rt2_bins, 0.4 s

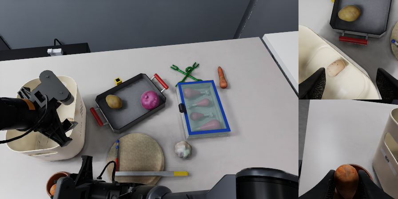R 159 181 112, 25 87 -42, 97 -21 15, 27. L 321 155 194, 44 -24 -87, -78 -58 -24, 63. Camera 60 -30 639, 53 -7 -85, -14 -99 0

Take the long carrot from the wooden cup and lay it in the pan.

0 130 129 160 128 128 128 200 132 145 126 120 133 133 97
